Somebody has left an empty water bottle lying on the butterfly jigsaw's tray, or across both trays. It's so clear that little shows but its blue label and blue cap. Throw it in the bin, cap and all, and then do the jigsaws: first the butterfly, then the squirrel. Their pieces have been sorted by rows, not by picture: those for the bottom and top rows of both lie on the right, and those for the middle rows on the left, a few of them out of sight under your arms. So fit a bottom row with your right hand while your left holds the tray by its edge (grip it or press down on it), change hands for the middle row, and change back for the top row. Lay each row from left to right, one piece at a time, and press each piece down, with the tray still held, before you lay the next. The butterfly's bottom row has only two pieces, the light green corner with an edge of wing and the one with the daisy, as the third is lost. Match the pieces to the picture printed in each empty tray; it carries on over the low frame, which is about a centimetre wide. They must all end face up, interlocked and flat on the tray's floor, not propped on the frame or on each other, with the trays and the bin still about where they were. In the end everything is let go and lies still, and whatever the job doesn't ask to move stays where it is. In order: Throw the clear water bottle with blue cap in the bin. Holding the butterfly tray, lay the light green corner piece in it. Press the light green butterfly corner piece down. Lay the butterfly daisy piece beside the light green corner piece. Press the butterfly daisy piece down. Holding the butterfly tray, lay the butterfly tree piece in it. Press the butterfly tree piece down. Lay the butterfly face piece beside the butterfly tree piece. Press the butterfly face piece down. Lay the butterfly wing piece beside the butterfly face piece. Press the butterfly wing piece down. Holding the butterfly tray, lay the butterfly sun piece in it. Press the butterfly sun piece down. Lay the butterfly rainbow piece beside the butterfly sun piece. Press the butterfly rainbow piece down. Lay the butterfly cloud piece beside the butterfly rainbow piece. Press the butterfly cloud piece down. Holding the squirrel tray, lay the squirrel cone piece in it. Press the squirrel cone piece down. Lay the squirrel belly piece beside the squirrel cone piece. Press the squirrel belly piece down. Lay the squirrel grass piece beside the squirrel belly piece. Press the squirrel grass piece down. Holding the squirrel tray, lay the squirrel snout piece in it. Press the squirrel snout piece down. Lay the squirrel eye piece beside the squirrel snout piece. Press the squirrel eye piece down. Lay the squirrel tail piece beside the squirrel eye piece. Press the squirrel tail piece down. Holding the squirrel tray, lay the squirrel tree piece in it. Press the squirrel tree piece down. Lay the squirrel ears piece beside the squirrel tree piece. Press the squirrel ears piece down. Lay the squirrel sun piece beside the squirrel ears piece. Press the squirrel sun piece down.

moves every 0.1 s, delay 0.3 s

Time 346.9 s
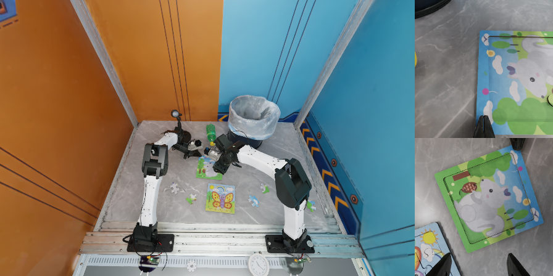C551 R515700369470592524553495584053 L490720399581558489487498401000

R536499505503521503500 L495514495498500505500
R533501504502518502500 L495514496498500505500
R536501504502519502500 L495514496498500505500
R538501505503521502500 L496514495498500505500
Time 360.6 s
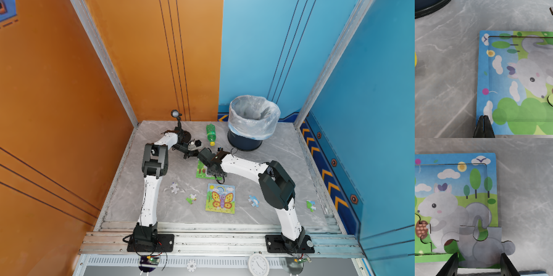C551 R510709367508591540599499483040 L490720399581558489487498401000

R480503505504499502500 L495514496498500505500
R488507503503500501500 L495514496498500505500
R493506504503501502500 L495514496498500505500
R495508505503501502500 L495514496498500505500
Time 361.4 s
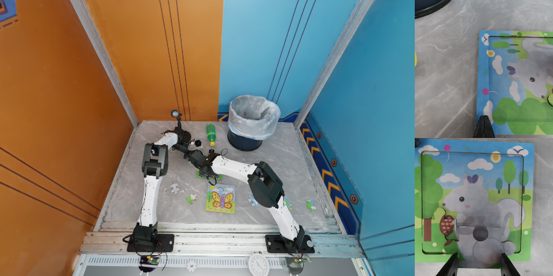C551 R503713367508592539599497486040 L490720399581558489487498401000

R494506504504501502500 L495514496498500505500
R494505504504501502500 L495514496498500505500
R493505505504501503500 L495514496498500505500
R494504505504501503500 L495514495498500505500
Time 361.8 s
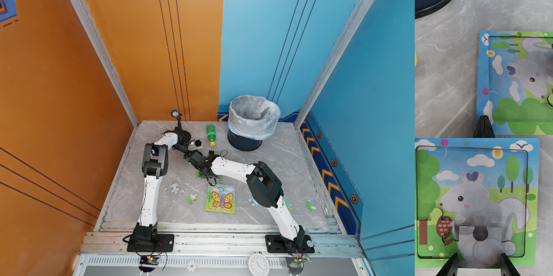C551 R503716367508592539599497486040 L490720399581558489487498401000

R494502505504501502500 L496514496498500505500
R494500505504501502500 L496514495498500505500
R494500505504501502500 L496514495498500505500
R494499505504501502500 L495514496498500505500
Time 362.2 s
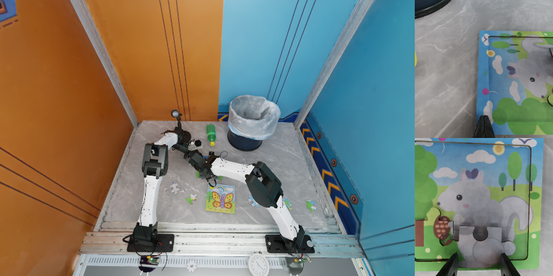C551 R503717367508592539599497486040 L490720399581558489487498401000

R494498505504501502500 L495514496498500505500
R495499504503501502500 L495514496498500505500
R496499503 L495514495498500505500
R498499502 L495514495498500505500
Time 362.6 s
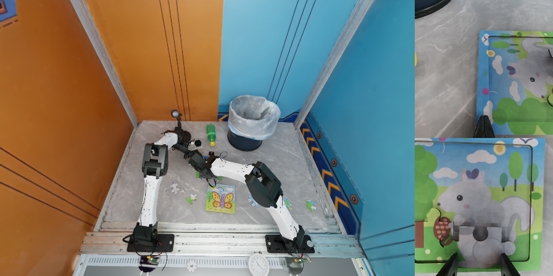C551 R502717367508591541599498486040 L490720399581558489487498401000

L496514495498500505500
L496514495498500505500
L495514495498500505500
L495514496498500505500
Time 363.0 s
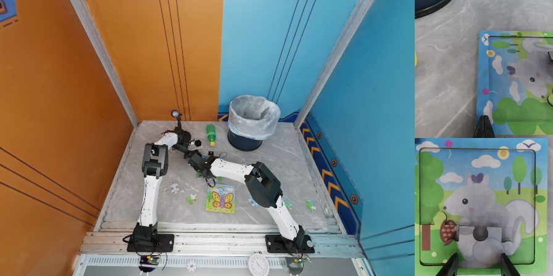C551 R501717368507590542599500485040 L490720399581558489487498401000

R500501499500499500500 L495514496498500505500
R499502498500498499500 L496514495498500505500
R499503498 L495514495498500505500
R499503499 L495514495498500505500
R500504499 L495514496498500505500
R501504500 L496514495498500505500
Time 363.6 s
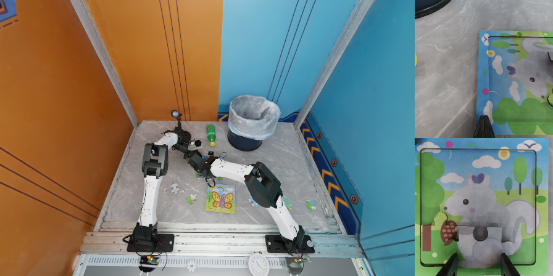C551 R501717368506590543599500485040 L490720399581558489487498401000

R501504500 L496514495498500505500
R501503500 L495514496498500505500
R501503500 L495514496498500505500
R502503500 L495514495498500505500
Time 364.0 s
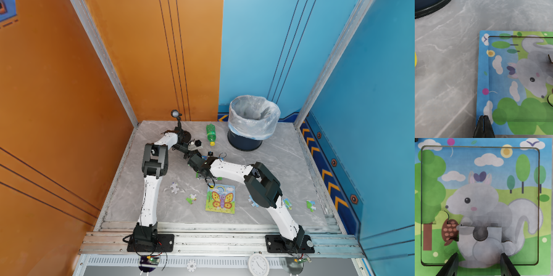C551 R501718368506590543599500485040 L490720399581558489487498401000

R502503499 L496514495498500505500
R502502500 L496514495498500505500
R501501500 L495514496498500505500
L495514496498500505500
L495514496498500505500
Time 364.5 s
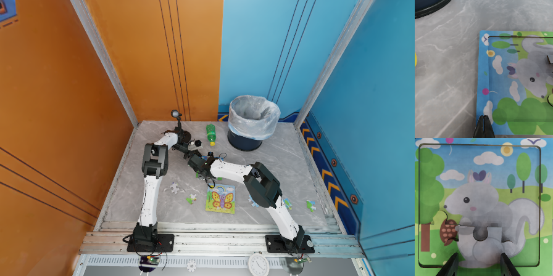C551 R501719368507590542599499486040 L490720399581558489487498401000

L495514495498500505500
L496514495498500505500
L496514495498500505500
L495514495498500505500
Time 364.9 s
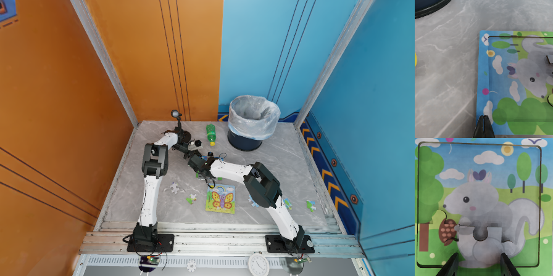C551 R501719368507590543599499487040 L490720399581558489487498401000

L495514496498500505500
L495514496498500505500
L496514495498500505500
L496514495498500505500
R500500500500500500514 L495514495498500505500
R500500500500500500507 L495514496498500505500
L495514496498500505500
L495514495498500505500
L495514495498500505500
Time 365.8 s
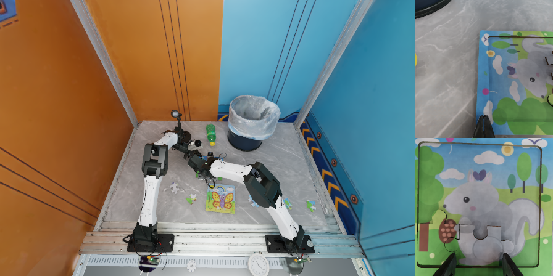C551 R501719368507590543599499487050 L490720399581558489487498401000

L495514495498500505500
L496514495498500505500
R500492500497500501500 L496514495498500505500
R500483501495500501500 L496514495498500505500
R497479504490500502500 L495514496498500505500
R494478507486500503500 L495514496498500505500
R496488508482500503500 L495514496498500505500
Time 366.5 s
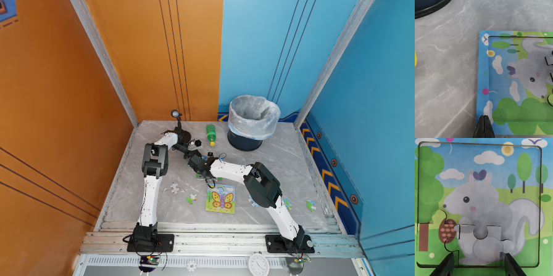C551 R501718367507590542599498487048 L490720399581558489487498401000

R501499504478499501500 L495514495498500505500
R504509495481498499495 L495514495498500505500
R505513489486498499495 L495514495498500505500
R504511485490498499494 L496514495498500505500
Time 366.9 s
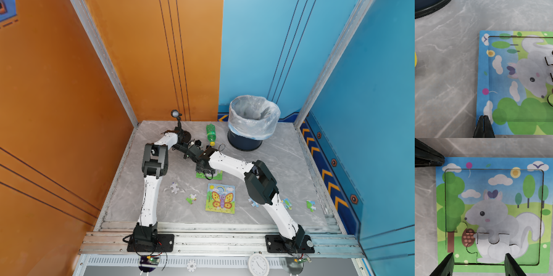C551 R497712374503594534599502485048 L490720399581558489487498401000

R501509489494498501494 L496514495498500505500
R500509491495499501494 L496514495498500505500
R499509492496499501494 L495514496498500505500
R496505495497499503494 L495514496498500505500
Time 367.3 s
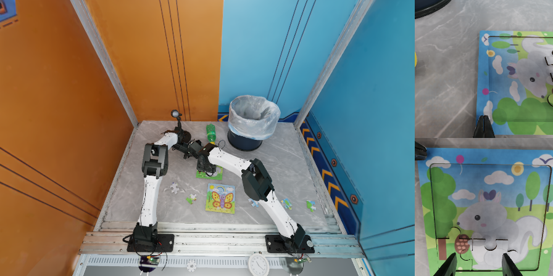C551 R499715374504597526599499486041 L490720399581558489487498401000

R496506495497499503494 L495514496498500505500
R497505495497499502494 L495514495498500505500
R496503496497499502494 L495514496498500505500
R496503496497499502494 L495514495498500505500
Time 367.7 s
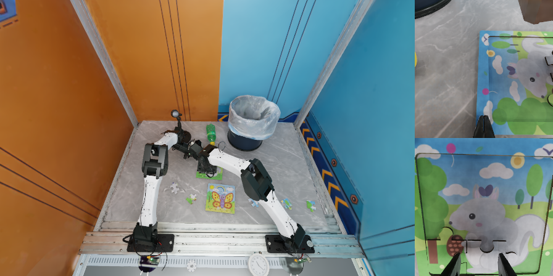C551 R500718373505597524599498486034 L490720399581558489487498401000

R497504496497499502494 L496514495498500505500
R496504496497499502494 L496514495498500505500
R497504496497499502494 L496514495498500505500
R498505495497499502494 L495514496498500505500
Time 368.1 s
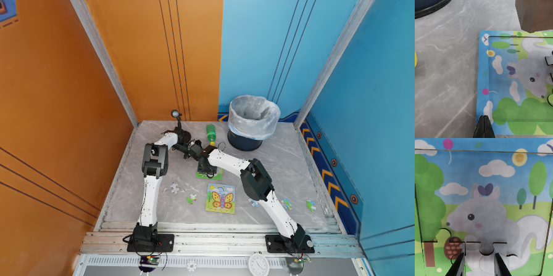C551 R500719373506597524599498486026 L490720399581558489487498401000

R498506494496499501494 L495514496498500505500
R498508495496499501494 L495514496498500505500
R500511495495499500494 L495514495498500505500
R499511496495499500494 L496514495498500505500
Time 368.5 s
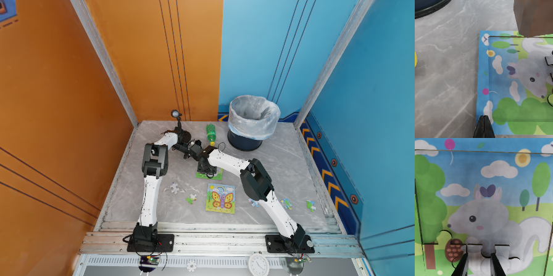C551 R499719373505597525599499486019 L490720399581558489487498401000

R500514495494500499494 L496514495498500505500
R501516494494500499495 L496514495498500505500
R502516493494500499495 L495514496498500505500
R502516493494500499495 L495514496498500505500
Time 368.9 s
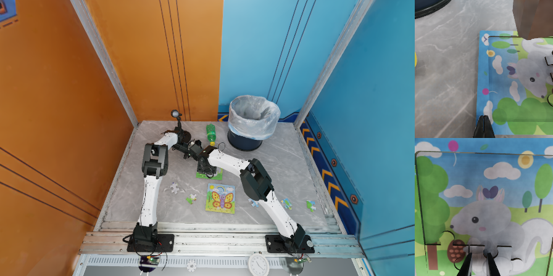C551 R499719373504597525599499487012 L490720399581558489487498401000

R503516493494500499495 L495514496498500505500
R502515493494500499500 L495514496498500505500
R502515493494500499500 L495514496498500505500
R503515492494500499500 L496514496498500505500
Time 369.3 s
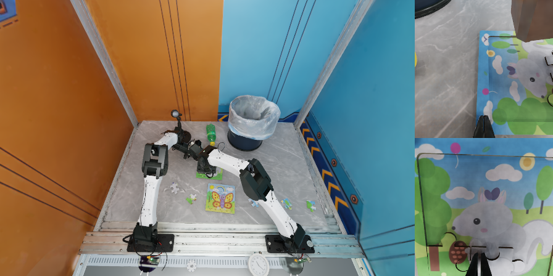C551 R499719374504597525599499487000 L490720399581558489487498401000

R503515493494500499500 L496514495498500505500
R503515493494500499500 L496514496498500505500
R503514493494500499500 L495514496498500505500
R503514493495500499500 L495514496498500505500
